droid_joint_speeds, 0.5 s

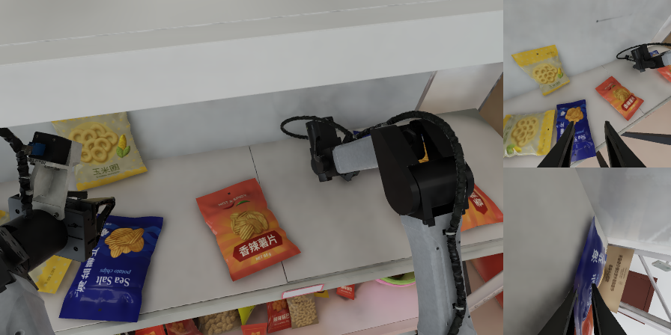R joints 11 134 81 1 59 -45, 514 -276 20, 47 -79 -40, 26 -31 91, 20. L joints 41 51 61 -61 48 42, 232 265 278, 80 -29 -52, -33 -94 1, 41. Camera -63 69 682, 64 -5 -76, -8 -100 0

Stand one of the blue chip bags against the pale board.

[-0.01, -0.02, -0.01, 0.01, 0.00, -0.01, 0.83, 0.00, 0.00, 0.00, 0.00, 0.00, 0.00, 0.57]
